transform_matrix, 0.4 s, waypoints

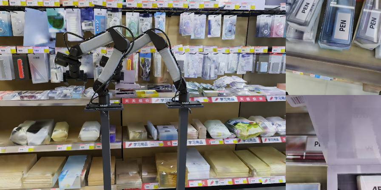R 254 163 89, 72 3 -70, 0 -100 -4, 9. L 148 403 109, 67 10 -74, 15 -99 0, 92. Camera -1194 157 329, 97 -12 -22, -12 -99 0
right matrix: 0.699 -0.001 0.715 0.254 -0.029 -0.999 0.027 0.163 0.714 -0.040 -0.699 0.089; gripper: 0.009
left matrix: 0.729 0.149 0.668 0.148 0.110 -0.989 0.101 0.403 0.676 0.000 -0.737 0.109; gripper: 0.092

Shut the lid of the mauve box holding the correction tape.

right matrix: 0.702 -0.003 0.713 0.251 0.010 -1.000 -0.014 0.167 0.713 0.017 -0.701 0.080; gripper: 0.000
left matrix: 0.715 0.172 0.677 0.147 0.135 -0.985 0.108 0.415 0.686 0.014 -0.728 0.112
